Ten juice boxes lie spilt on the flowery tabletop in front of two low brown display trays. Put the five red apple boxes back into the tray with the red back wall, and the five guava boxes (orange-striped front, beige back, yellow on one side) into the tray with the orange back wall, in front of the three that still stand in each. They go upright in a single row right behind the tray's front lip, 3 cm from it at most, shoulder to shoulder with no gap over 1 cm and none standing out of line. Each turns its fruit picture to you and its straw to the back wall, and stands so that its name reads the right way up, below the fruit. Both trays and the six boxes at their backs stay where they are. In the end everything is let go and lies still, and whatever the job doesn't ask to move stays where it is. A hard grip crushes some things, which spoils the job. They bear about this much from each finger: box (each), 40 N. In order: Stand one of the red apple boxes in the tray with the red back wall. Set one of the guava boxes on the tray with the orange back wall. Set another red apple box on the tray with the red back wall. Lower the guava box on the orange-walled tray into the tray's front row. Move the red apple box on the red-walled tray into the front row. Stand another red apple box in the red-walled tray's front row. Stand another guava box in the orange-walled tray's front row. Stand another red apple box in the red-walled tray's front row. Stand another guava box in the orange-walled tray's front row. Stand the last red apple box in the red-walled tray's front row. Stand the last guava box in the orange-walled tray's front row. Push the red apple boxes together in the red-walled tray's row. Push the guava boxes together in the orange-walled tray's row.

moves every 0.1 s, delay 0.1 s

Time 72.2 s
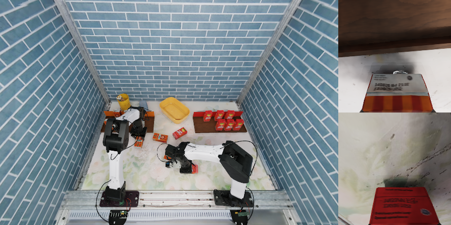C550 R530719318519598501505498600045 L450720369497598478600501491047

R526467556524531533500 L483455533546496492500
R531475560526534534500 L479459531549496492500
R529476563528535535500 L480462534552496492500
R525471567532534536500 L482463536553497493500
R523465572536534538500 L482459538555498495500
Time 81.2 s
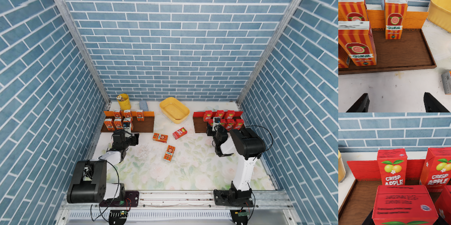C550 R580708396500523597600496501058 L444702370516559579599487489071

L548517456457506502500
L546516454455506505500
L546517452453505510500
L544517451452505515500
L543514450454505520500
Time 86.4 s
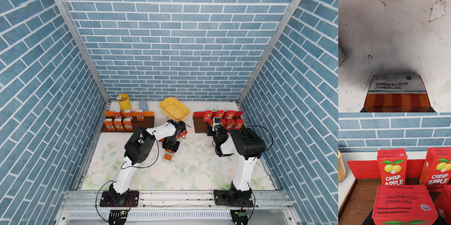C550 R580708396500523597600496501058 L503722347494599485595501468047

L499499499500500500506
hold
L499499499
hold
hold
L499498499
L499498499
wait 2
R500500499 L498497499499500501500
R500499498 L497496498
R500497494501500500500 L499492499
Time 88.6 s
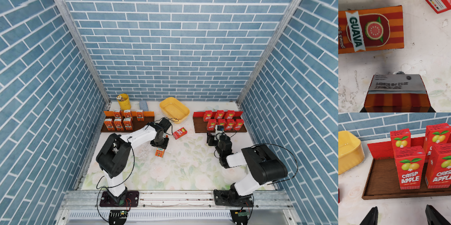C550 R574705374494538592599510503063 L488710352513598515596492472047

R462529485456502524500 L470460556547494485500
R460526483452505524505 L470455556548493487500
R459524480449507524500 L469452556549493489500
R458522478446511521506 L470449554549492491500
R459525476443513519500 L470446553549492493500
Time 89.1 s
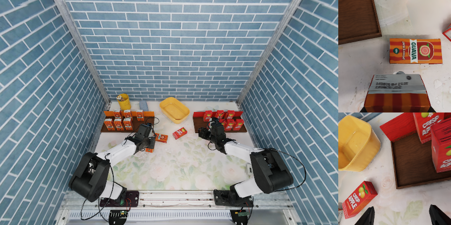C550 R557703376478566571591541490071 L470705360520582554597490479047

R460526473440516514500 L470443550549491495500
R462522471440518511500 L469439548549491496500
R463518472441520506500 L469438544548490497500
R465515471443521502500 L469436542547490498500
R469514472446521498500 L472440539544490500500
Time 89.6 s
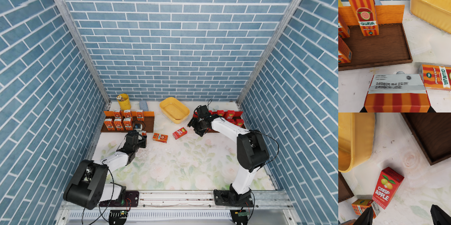C550 R538703378469590531576543451073 L456701368514556582599494488047

R472513471449520495500 L473448535540491501500
R478512471454518492500 L477459534534492501500
R481511472458516491500 L480464533529493501500
R484513477466512492500 L485469533525494501500
R485515484473510493500 L488472532522495501500
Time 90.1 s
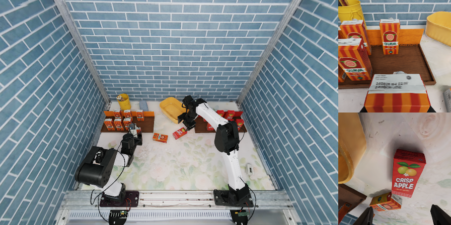C550 R522703382470595498562518424073 L447702375505538593600498496047

R490520485480506494500 L492472531520497501500
R493523486484504495500 L495469532519498500500
R502524477484502494500 L496464528518498500500
R505521475485501494500 L497466522516499500500
R507518474486501494500 L498466518516499500500
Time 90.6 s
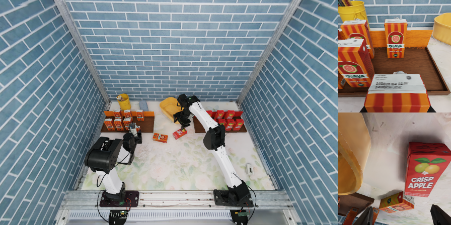C550 R516706385469595491557510419073 L445705380502534594600499498047

R506512478489500495500 L498466517515499500500
R504506482491500496500 L499467517515499500500
R502502485493500497500 L498468516515499500500
R502501486494500498500 L498470515514499500500
R503504485493499497500 L498475510512499500500
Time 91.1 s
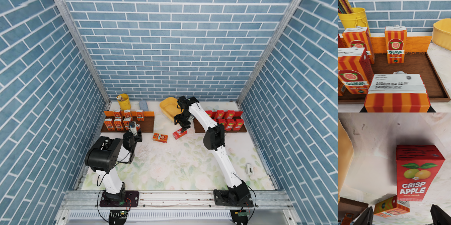C550 R517709383471595486557505418073 L445702382502530595600499498047

R503504486493499497500 L499480506509499500500
R502500491496500498500 L500485504507499500500
R502504493496500499500 L500490502504500499500
R503510494496500498500 L501494501
R502505498 L501498500
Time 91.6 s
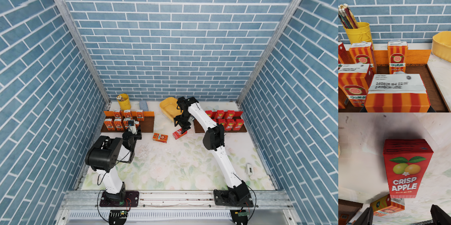C550 R517709379473594481557500418073 L445697385501522598600499499047

R501503500
R500503501
R500503501
R500502502
R500502502
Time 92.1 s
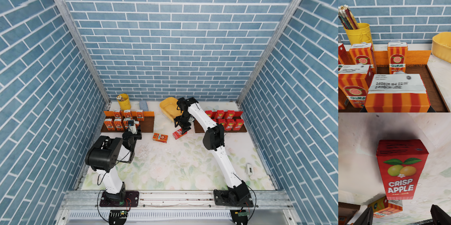C550 R517709378474594480557498418073 L445697385501521598600499499047

R500502502
R500502502
hold
hold
hold
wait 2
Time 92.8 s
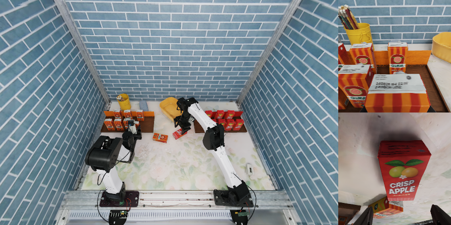C550 R517710379474594480557498418073 L444697385501521598600499500047

hold
hold
hold
hold
hold
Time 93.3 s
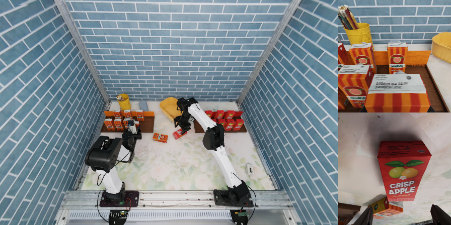C550 R517710379474594480557498418073 L445696385501521598600499499047

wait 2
R495500505503501501500 L500499503502499500500
R491502509505501503500 L499498506
R490510505504501502500 L499501513
R490516497 L499506520
R491515493502500501500 L499508527503499500500
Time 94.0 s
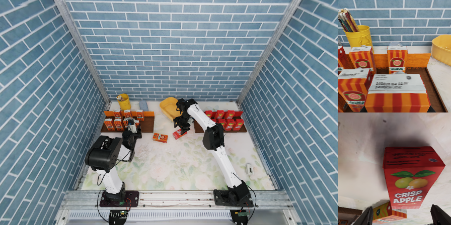C550 R517716379474594480556498417073 L445695387501520598600498499047

R490507495504500502500 L499507530504500500500
R489494502506500504500 L500511523504500500500
R491495502505500503500 L500516515502500500500
R493495501503500502500 L501520505
R495496498 L501520501
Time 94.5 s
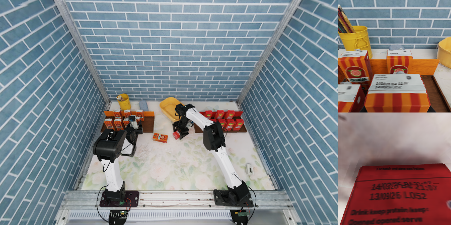C550 R515723377474594478556497417073 L444700396500518598600498500047

R496495497 L501512500501500501500
R497495497 L501507501
R497495497501499500495 L501504501
R497495497501499500495 L501504501
R497495497501499500491 L501505500
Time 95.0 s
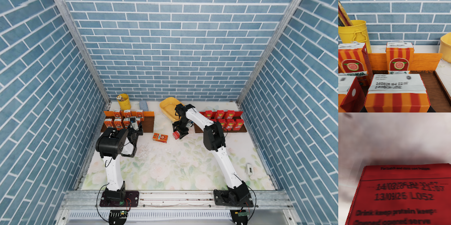C550 R515723377473594479556498417071 L444703396500519598600498500047

R498495497501500500491 L501505500
R499495497500500500491 L501505500
R500495497500500499491 L501505500
R501495499500500500491 L501505500
R502495500500500500491 L500502500
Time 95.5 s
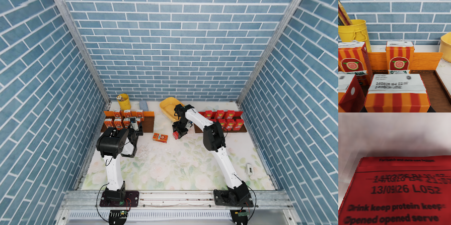C550 R514723376473594480556498417055 L444704396500519598600498500047

R502495500500500500491
R501495501501500500491
R501495502501500500491
R501496502501500501491
R500496502501500501495
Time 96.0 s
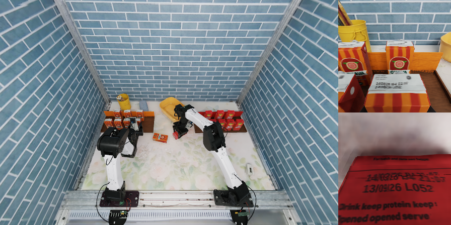C550 R514723376474594479557497418045 L444704396500518598600498500047

R500496502501500501495
R499496502501500501495
R499496502501500501506
R499497501
R499498501
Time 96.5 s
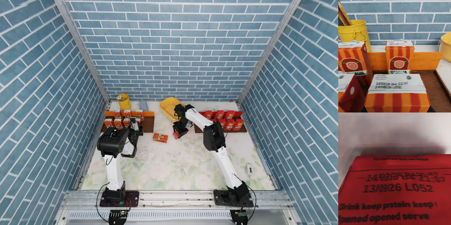C550 R514722376474594479557498418045 L444704396500518598600499500047

hold
hold
hold
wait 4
L500501500499500500514
L500501500499500500513
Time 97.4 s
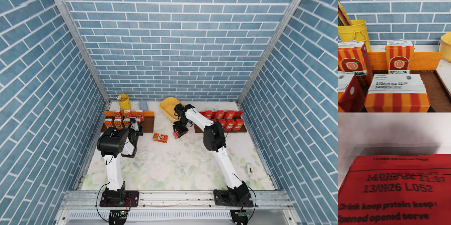C550 R514721376473594480557498418045 L444704396500518598600499500049

L500501500499500500508
L500503499
L500504498
L500504498
R502499497498500499500 L500504498
R504497494497500498500 L500504498
R499490502501499501500 L500504499
R493482511506497503500 L500504499
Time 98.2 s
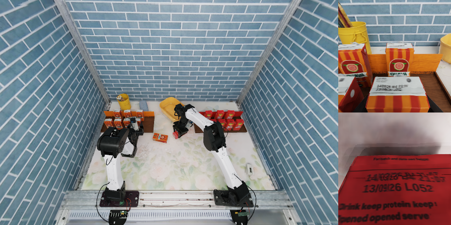C550 R514722376474594479557498418045 L444703396500517599600499500059

R497474517519492498500 L500503499
R504469517529488492500 L500502499
R517476509536485481500
R520479508542483476500
R526483513549484469500
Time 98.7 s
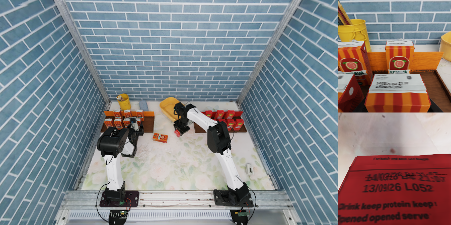C550 R518715376485599498566509425045 L444704396500519598600499500059

R534486520553486465500
R540482525557491461500
R543474528560495460500
R540469524559499462500
R537466517558502464500
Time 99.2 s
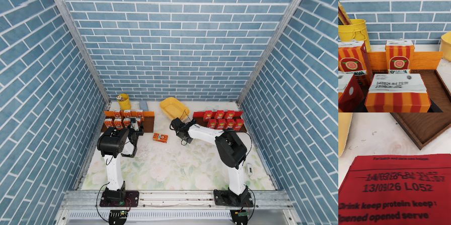C550 R534715371524584549585507447045 L444704396500519598600499500059

R533480508547503470500
R530495499537504474500
R520501501526504483500
R510506505518504489500
R503507507512504494500
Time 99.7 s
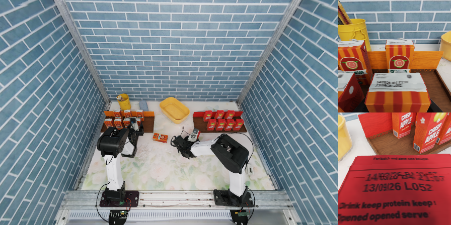C550 R547716369544547577587496452045 L444704396500519598600499500059

R502507506509503495500
R502505503507503496500
R502504502506502496500
R503504501505502496500
R503503500504502496500
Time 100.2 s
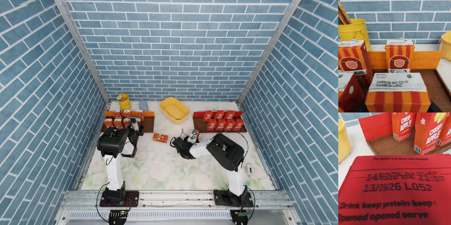C550 R547718370546542579587498450045 L444704396500519598600499500059

R503503500504502496500
R503503500503502495500
R503503500503502495500
R502503500503502496500
R501500501503501498500
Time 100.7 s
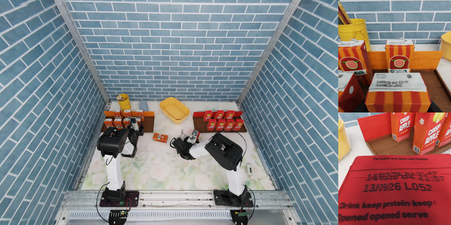C550 R548719370547539579586496450045 L444704396500519598600499500059

R500498501
R500498501
hold
hold
hold
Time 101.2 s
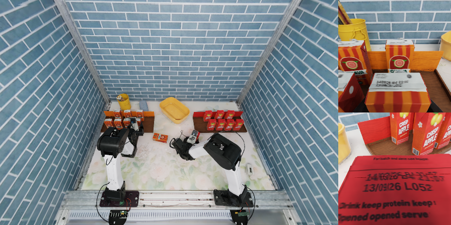C550 R548718371548536580586497449045 L444704396500519598600499500059

hold
R500501499499500500539
R500501500499500500539
R499501500499500500523
hold
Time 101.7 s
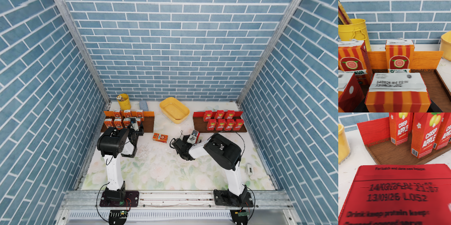C550 R548718370549536579586497449083 L444704396500519598600499500059

R499502500
R499501500
R502499497495500499500
R505497493491499497500
R504486493489499499500
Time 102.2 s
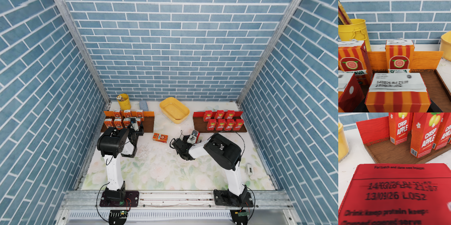C550 R549718370550537579586494449083 L444704396500519598600499500059

R502474495488498503500
R493460502491498511500
R489456506493498515500
R492475504494499512500
R499495501493500508500
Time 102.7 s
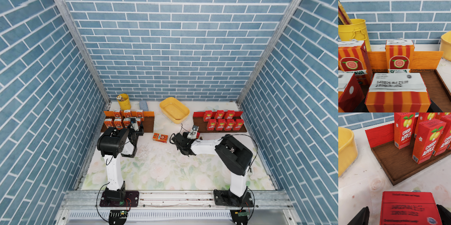C550 R545706370545546577588495452083 L444704396500519598600499500059

R504510497493500503500
R505511498495500502500
R504508500497500502500
R504507500497501502500
R504506500498501502495
